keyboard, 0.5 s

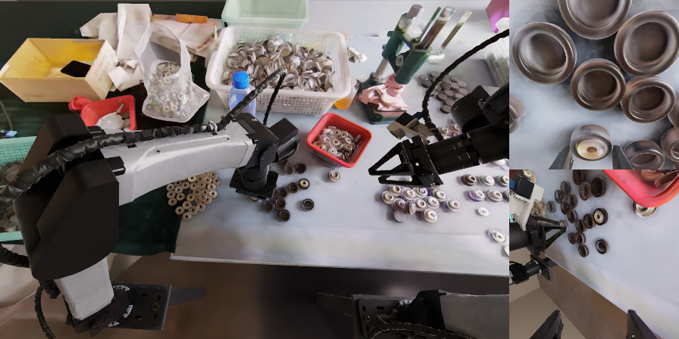R 253 400 198, -71 71 2, 71 71 -3, 52. L -10 527 209, -1 100 0, 95 0 -30, 32. Camera 550, -2 88 47, 100 2 0

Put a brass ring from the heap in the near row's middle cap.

R> x1 L> a41 r25 s4 x1
